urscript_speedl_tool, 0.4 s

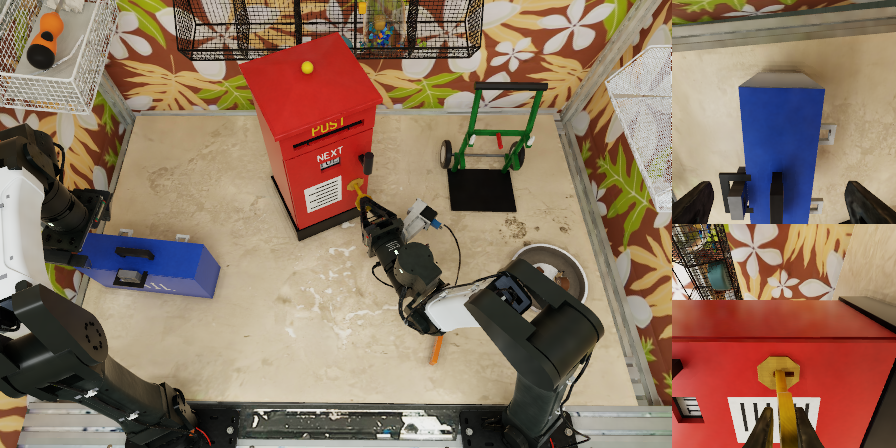R 46 710 400, -41 0 91, 1 100 0, 15. L -449 676 311, -9 100 1, 11 0 99, 92. Camera 855, -1 89 45, 100 2 0

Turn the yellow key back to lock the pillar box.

speedl(in_tool([0.000, 0.000, -0.002, 0.00, 0.00, 0.00]), a=5) # right
rq_move(255) # right
speedl(in_tool([0.000, 0.000, 0.000, 0.00, 0.00, 0.00]), a=5) # left
rq_move(1) # left
